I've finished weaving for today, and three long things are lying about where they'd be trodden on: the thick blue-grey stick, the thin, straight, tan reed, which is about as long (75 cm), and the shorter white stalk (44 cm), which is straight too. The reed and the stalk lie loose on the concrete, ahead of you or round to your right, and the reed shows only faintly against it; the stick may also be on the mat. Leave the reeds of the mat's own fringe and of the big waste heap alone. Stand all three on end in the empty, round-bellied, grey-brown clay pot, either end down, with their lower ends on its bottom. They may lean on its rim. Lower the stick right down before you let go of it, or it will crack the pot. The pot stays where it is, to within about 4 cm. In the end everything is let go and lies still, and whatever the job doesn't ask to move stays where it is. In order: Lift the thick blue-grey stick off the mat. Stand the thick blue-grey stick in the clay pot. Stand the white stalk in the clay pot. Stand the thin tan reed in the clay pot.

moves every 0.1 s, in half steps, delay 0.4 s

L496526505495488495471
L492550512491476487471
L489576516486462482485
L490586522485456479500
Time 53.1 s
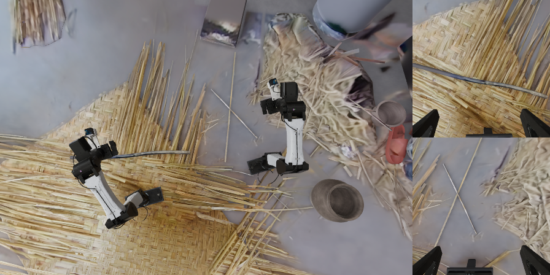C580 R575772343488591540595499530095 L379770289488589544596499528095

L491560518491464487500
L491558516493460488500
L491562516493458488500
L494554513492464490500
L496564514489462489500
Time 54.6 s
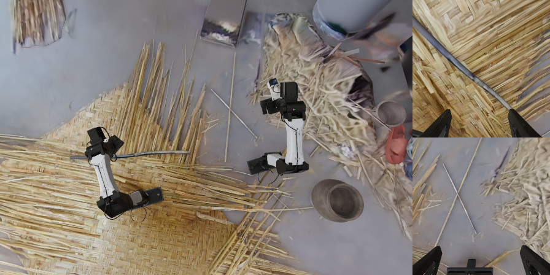C580 R575772343488591540595499530095 L378807295495598519561488579066

L506558491489462495500
L510566486487460494500
L511570489487456494500
L512562487488462497500
L515564483487462494500
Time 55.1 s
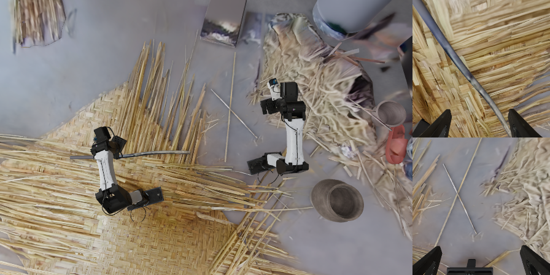C580 R575772343488591540595499530095 L380822294498599512538490592066

L512556485488464497500
L513556483488464497500
L511546482488472497500
L511538482488476497500
L511530484490478497500
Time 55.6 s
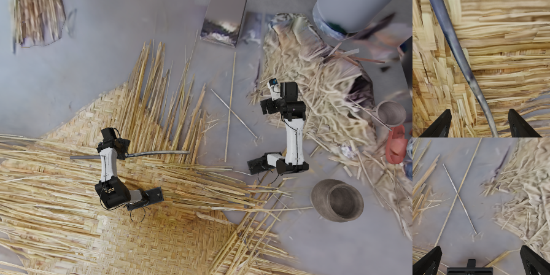C580 R575772343488591540595499530095 L383832293499600507519493598066

L511530482488480497500
L514528481488484497500
L512526480488486497500
L514526479488486497500
L512524478488486497500
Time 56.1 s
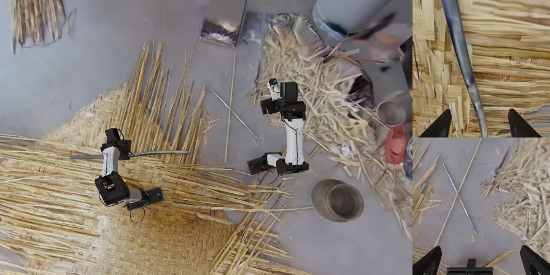C580 R575772343488591540595499530095 L384839292501600505505495600066

L514524479488488497500
L512518478488492497500
L510512480490494497500
L508508479490496497500
L508508479490498497500
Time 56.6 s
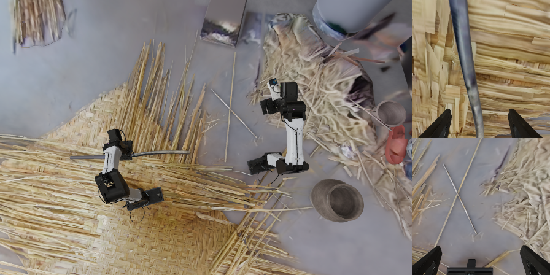C580 R575772343488591540595499530095 L385843292501600503498497600066

L508508479490498497500
L510508480490498497500
L508506479490498497500
L507504483492498498500
L506504487494500498500
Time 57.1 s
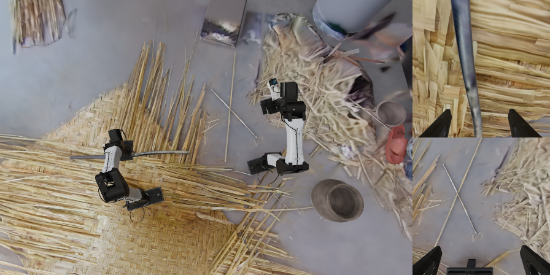C580 R575772343488591540595499530095 L385844292501600503496497600066

L502502492
hold
hold
hold
hold
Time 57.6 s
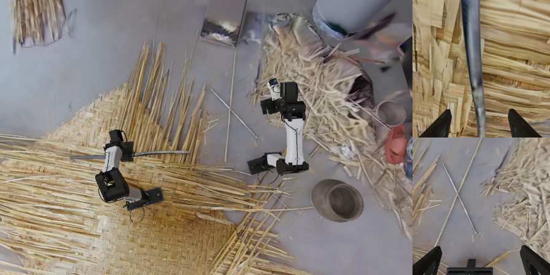C580 R575772343488591540595499530095 L386844289502600499495501600066

hold
L498528499500498500500
L499554498500496500500
L499552498
L495550505504494501500
L491542516509494505500
L491544516509494505500
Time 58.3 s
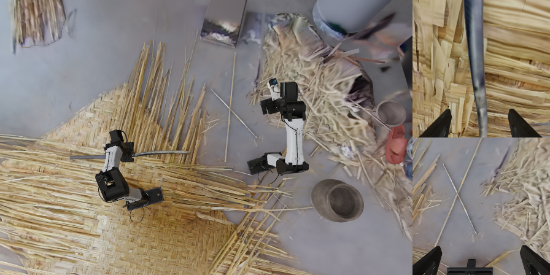C580 R575772343488591540595499530095 L387848288503600497495503600066

L492532512507496504500
L491524516507496504500
L491520518509496505500
L492522512507496504500
L494522507506498502500
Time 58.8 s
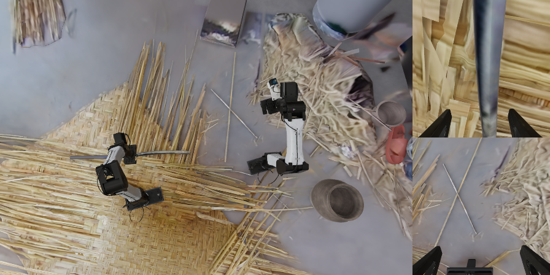C580 R575772343488591540595499530095 L387858286504600495493505600066

L494516509
L493516511
L494520509
L494526509
L496524507
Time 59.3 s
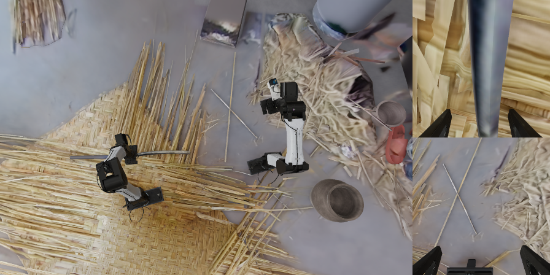C580 R575772343488591540595499530095 L387861286503600497492503600066

L496522507
L496522507504498501460
L494520507504498501460
L496518501501498502460
L498518491498498501467
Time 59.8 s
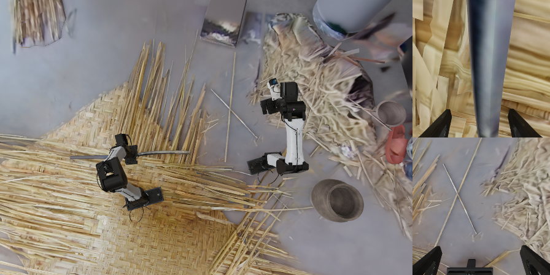C580 R575772343488591540595499530095 L387861286503600497492503600066

L499518489498498501467
L499518489498498501467
L499518489
L499518489
L499518489
